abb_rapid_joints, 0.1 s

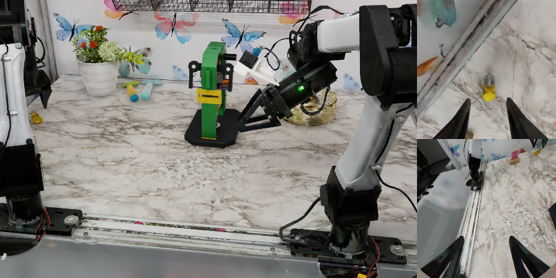R joints 18 74 52 -62 -55 -62, 150 -102 178, -22 80 -55, 96 7 -28, 74. L joints 23 124 98 -51 -2 -19, 426 492 46, 18 12 -98, 66 -75 3, 54. Camera -722 -154 617, 87 12 -48, 14 -99 0
T_ROB_R: MoveAbsJ [18.0,73.7,52.3,-62.4,-55.3,-61.8], vmax, fine, tool0;
T_ROB_R: g_MoveTo 74.2;
T_ROB_L: MoveAbsJ [22.6,124.1,98.0,-50.8,-1.8,-19.1], vmax, fine, tool0;
T_ROB_L: g_MoveTo 54.0;

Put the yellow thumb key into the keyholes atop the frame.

T_ROB_R: g_MoveTo 74.3;
T_ROB_L: MoveAbsJ [22.5,125.3,100.3,-52.2,-1.0,-18.3], vmax, fine, tool0;
T_ROB_L: g_MoveTo 53.4;
